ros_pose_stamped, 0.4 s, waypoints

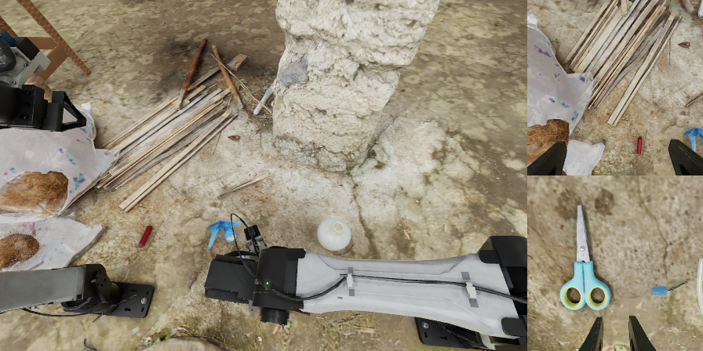R 56 26 56, 19 8 -98, 43 -90 1, 25. L 279 443 309, 50 -1 -87, -2 -100 0, 92. Camera -24 8 622, 53 7 -84, 8 -100 -4
right_pose: {position: {x: 0.0561, y: 0.0256, z: 0.0557}, orientation: {x: -0.970, y: -0.220, z: -0.100, w: 0.018}}
right_gripper: {position: 0.0248}
left_pose: {position: {x: 0.2793, y: 0.4426, z: 0.3091}, orientation: {x: 0.966, y: -0.009, z: 0.258, w: 0.004}}
left_gripper: {position: 0.0922}

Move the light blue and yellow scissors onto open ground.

right_pose: {position: {x: 0.0531, y: 0.0259, z: 0.0388}, orientation: {x: -0.971, y: -0.219, z: -0.099, w: 0.011}}
right_gripper: {position: 0.0243}
